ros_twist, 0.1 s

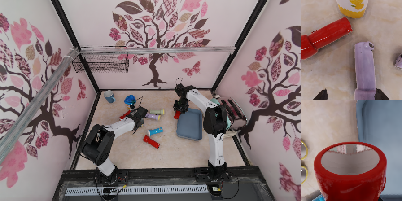R 403 -155 104, 2 9 -100, -38 -92 -9, 37. L 356 174 83, 59 18 -78, 28 -96 -1, 58. Camera -125 66 879, 64 -1 -76, -2 -100 0

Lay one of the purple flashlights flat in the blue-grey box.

right_twist: {linear: {x: 0.061, y: -0.114, z: 0.006}, angular: {x: 0.00, y: -0.01, z: 0.13}}
right_gripper: {position: 0.015}
left_twist: {linear: {x: -0.014, y: -0.065, z: -0.021}, angular: {x: 0.03, y: 0.03, z: 0.00}}
left_gripper: {position: 0.058}
